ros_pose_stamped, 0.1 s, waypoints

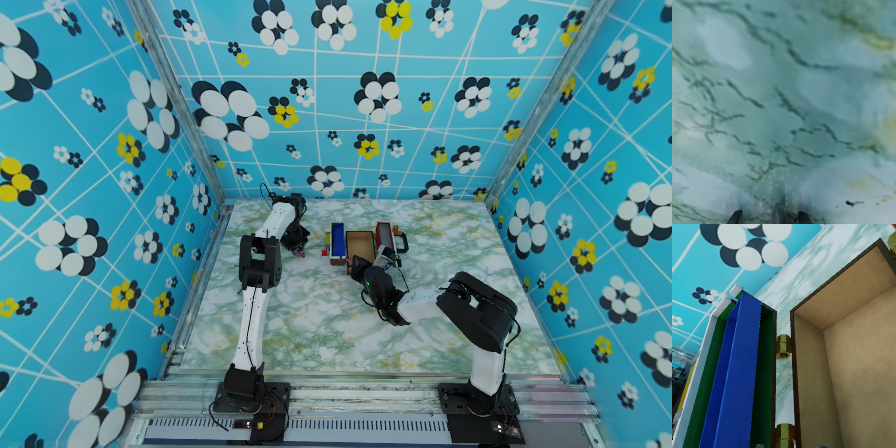R 384 5 99, 91 32 -27, 1 -66 -75, 23. L 481 232 14, -3 -1 -100, 71 -70 -1, 26. Camera -118 69 883, 64 1 -77, 1 -100 -1
right_pose: {position: {x: 0.3842, y: 0.0053, z: 0.0992}, orientation: {x: -0.768, y: 0.215, z: -0.492, w: 0.348}}
right_gripper: {position: 0.0233}
left_pose: {position: {x: 0.4810, y: 0.2318, z: 0.0138}, orientation: {x: -0.922, y: -0.386, z: 0.014, w: 0.001}}
left_gripper: {position: 0.0259}

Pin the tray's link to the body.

right_pose: {position: {x: 0.3837, y: 0.0061, z: 0.1001}, orientation: {x: -0.767, y: 0.216, z: -0.491, w: 0.350}}
right_gripper: {position: 0.0253}
left_pose: {position: {x: 0.4883, y: 0.2325, z: 0.0131}, orientation: {x: -0.923, y: -0.384, z: -0.001, w: -0.003}}
